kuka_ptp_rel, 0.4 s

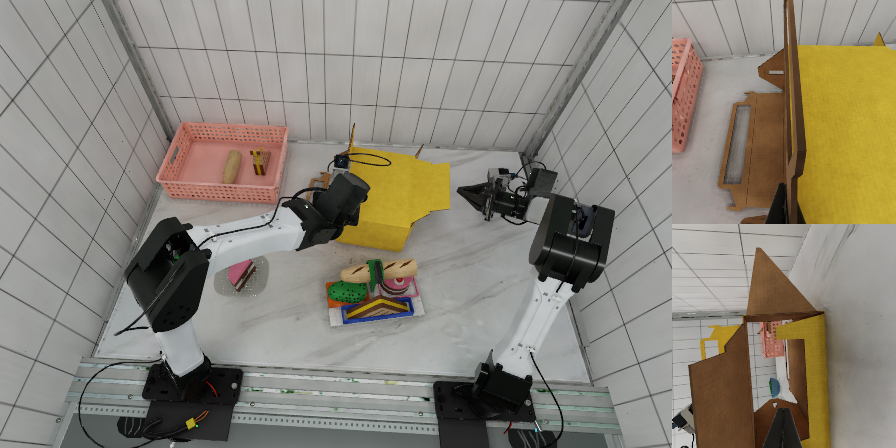R joints -20 127 80 -2 -74 41, 494 -304 95, 48 85 -22, -10 -20 -98, 0. L joints -47 101 74 -14 -32 -26, 394 14 174, 82 -9 -57, -11 -99 0, 2. Camera -145 0 856, 56 3 -83, 5 -100 1

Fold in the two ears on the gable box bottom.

R: PTP_REL {A1 1.35, A2 10.46, A3 13.43, A4 5.63, A5 -0.59, A6 8.65}
L: GRIP(0.0)
